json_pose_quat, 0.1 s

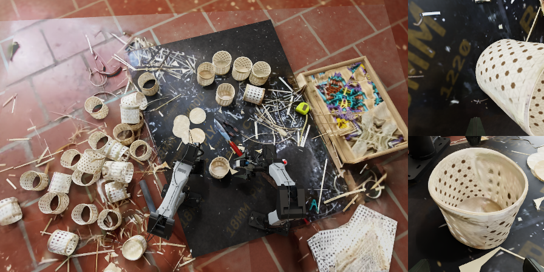R 211 2 71, -25 85 -47, 96 27 -2, 82. L 159 170 98, 21 -33 -92, 18 -91 37, 0. Camera -30 97 1423, 25 8 -96, 29 -96 0
{"right": {"position": [0.211, 0.002, 0.071], "rotation": [0.416, -0.521, -0.681, -0.303], "gripper": 0.082}, "left": {"position": [0.159, 0.170, 0.098], "rotation": [0.179, 0.974, 0.107, 0.089], "gripper": 0.000}}

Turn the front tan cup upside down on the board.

{"right": {"position": [0.208, 0.014, 0.061], "rotation": [0.415, -0.522, -0.682, -0.301]}, "left": {"position": [0.168, 0.159, 0.081], "rotation": [0.179, 0.974, 0.102, 0.095]}}
